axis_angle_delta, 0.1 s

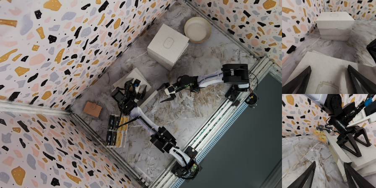R 376 88 107, 43 89 -14, 90 -43 5, 69. L 524 102 101, 15 -89 -43, -99 -16 -1, 90. Camera 367 282 1164, 10 -13 -99, -79 -62 0

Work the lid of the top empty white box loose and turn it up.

right position: 0.1 -0.2 -0.3; rotation: -0.36 0.55 -0.76 1.0; gripper: 7.0
left position: -0.6 0.3 -1.8; rotation: 0.70 0.68 0.21 4.7; gripper: 9.0
